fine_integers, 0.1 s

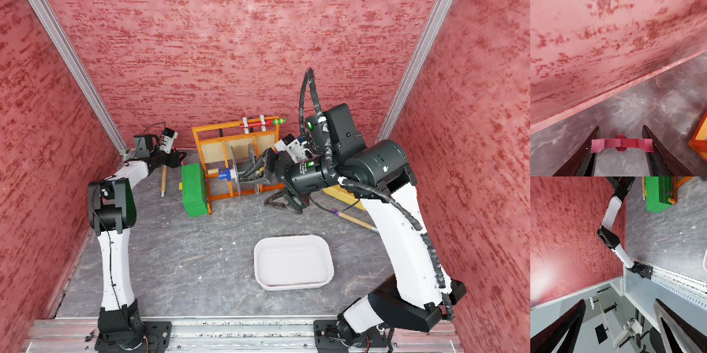R 181 -49 456, 9 85 -53, -3 -53 -85, 87. L 660 293 77, 76 -40 -51, -47 -88 0, 53. Camera -131 -60 883, 63 -1 -77, -1 -100 0
18120,-4925,45636,-21241,857,-832,8668,65978,29263,7674,24628,-6095,14054,5322

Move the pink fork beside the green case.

18109,-4911,45655,-21244,855,-842,8754,65964,29249,8517,24632,-6092,14044,4146
